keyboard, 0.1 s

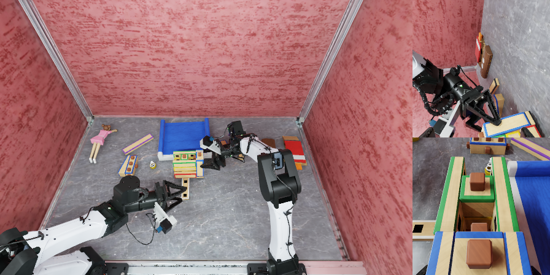R -10 800 543, -88 48 -1, -2 -2 100, 73. L -87 728 342, 91 28 30, -25 96 -13, 68. Camera 893, 0 77 64, 100 0 0

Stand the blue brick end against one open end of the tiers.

R> x40
